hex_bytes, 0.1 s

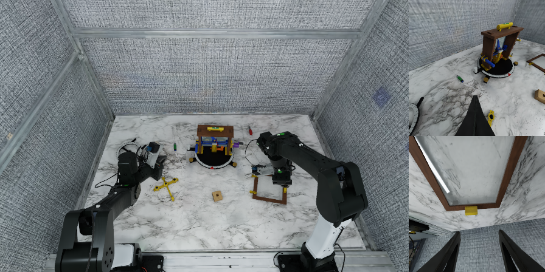R 331 791 418, 43 90 -3, 23 -8 97, 62. L -164 744 485, 53 36 77, 82 1 -57, 0. Camera 885, 0 78 63, 100 0 0

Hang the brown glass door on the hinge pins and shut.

802805802800800800598800800800800800800FFF
